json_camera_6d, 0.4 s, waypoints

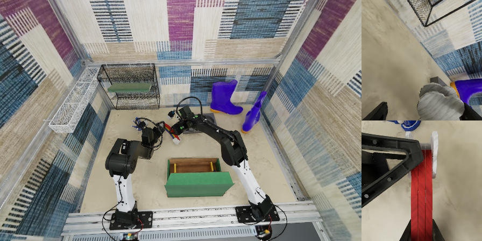R -60 69 986, -69 33 64, 52 -39 76, 17. L -138 42 1004, 26 -55 79, 54 -60 -59, 83. Camera 878, -1 -63 -77
{"right": {"position": [-0.060, 0.069, 0.986], "rotation": [-0.505, -0.857, -0.097, 0.518, -0.391, 0.761], "gripper": 0.017}, "left": {"position": [-0.138, 0.042, 1.004], "rotation": [-0.799, -0.584, -0.147, 0.544, -0.596, -0.590], "gripper": 0.083}}

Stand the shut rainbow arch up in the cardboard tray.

{"right": {"position": [-0.061, 0.034, 0.943], "rotation": [-0.506, -0.852, -0.133, 0.516, -0.422, 0.745], "gripper": 0.000}, "left": {"position": [-0.174, -0.003, 0.901], "rotation": [-0.774, -0.596, -0.217, 0.561, -0.485, -0.671], "gripper": 0.084}}
